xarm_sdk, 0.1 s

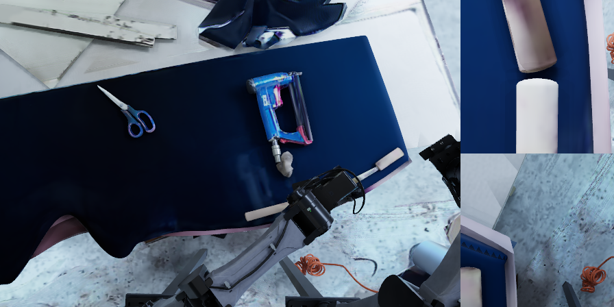R 386 -461 238, 19 -29 -94, -82 -57 1, 91. L 315 -185 137, 9 -29 -95, -97 -26 -1, 18. Camera 304 3 931, 16 4 -99, 1 -100 -3
right.set_servo_cartesian([385.6, -460.7, 238.3, 179.4, -19.9, -55.0])
right.set_gripper_position(843)
left.set_servo_cartesian([314.8, -185.4, 136.7, -179.4, -17.5, -75.0])
left.set_gripper_position(169)

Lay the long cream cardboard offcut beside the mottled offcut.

right.set_servo_cartesian([385.7, -460.5, 238.3, 179.3, -19.9, -55.2])
right.set_gripper_position(847)
left.set_servo_cartesian([312.8, -182.4, 112.4, -180.7, -14.8, -74.2])
left.set_gripper_position(0)
